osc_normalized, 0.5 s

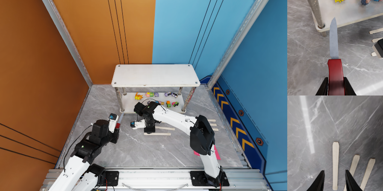R 256 28 71, -1 3 -100, 100 0 -1, 35. L 230 227 141, 67 -22 -71, -32 -95 0, 26. Camera -53 58 797, 64 0 -77, 0 -100 -1

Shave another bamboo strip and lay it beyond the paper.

[0.000, 0.019, -0.002, -0.015, 0.000, -0.004, 0.25, 0.000, 0.000, 0.000, 0.000, 0.000, 0.000, 1.00]
